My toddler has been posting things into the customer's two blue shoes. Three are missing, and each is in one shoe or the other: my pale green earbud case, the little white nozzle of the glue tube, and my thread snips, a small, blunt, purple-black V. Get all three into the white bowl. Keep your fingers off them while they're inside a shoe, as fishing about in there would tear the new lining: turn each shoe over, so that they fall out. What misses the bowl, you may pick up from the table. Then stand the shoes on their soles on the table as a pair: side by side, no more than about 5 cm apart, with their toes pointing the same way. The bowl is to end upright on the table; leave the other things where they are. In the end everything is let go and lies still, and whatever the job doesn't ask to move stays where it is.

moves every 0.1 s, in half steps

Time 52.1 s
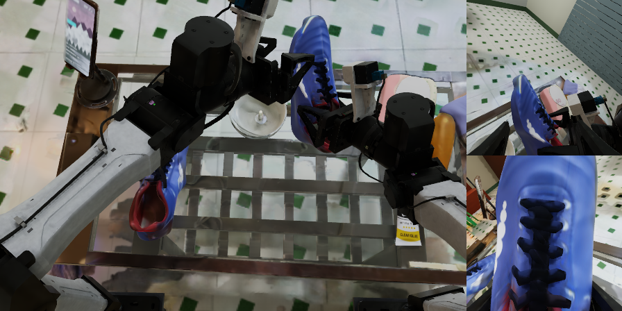C569 R526679344437533570577538552081 L511642344575532558566464435074

R483406523539494520490
R487410517537494516490
R489414513533494514490
R489418511531494512490
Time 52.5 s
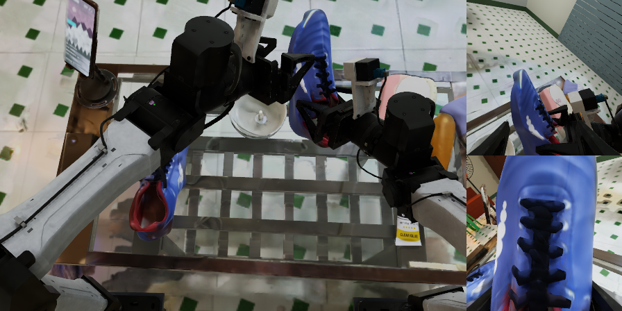C569 R525677346435529571575539553081 L511642344575532558566464435074

R491422511531494510490
R490424509529494510490
R492428508528496508490
R492436508525498509490
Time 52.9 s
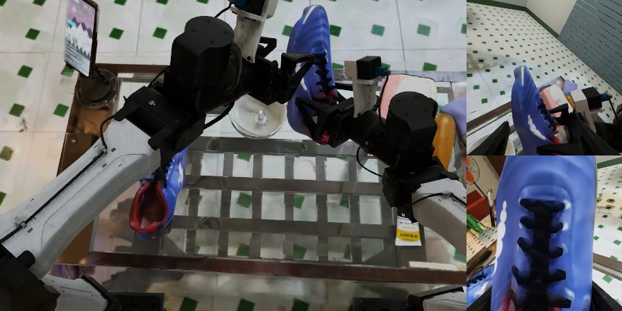C569 R524674346434524571574538556081 L511642344575532558566464435074

R496444508520498507490
R498454506516500505490
R498466504512500503490
R500478504508500502490
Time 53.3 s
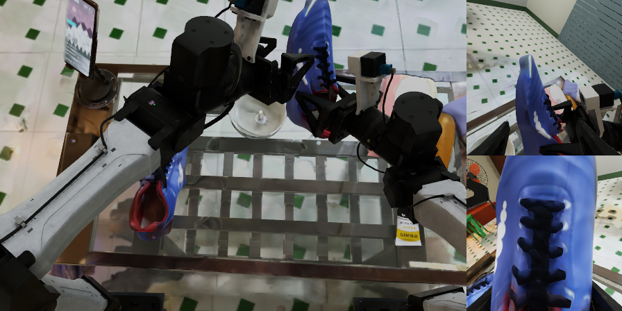C569 R524669347432517572572536559081 L511642344575532558566464435074

R500490504
R500498504
hold
R502504502
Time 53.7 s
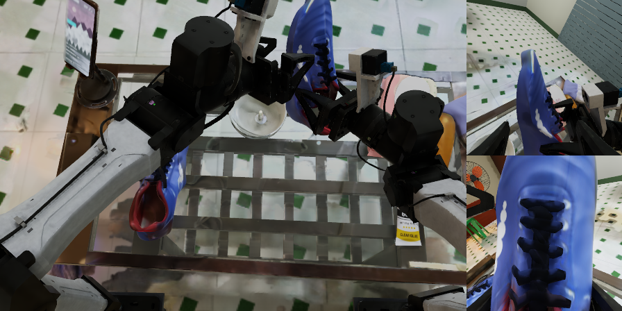C569 R523667347432515572572535560081 L511642344575532558566464435074

R502506502
R500506500
R500506500
R500506500
R500506500
R500506500
R500506500
R500506500 L517510523500498498500
R500506500 L535520546498498496500
R500506500 L530518542
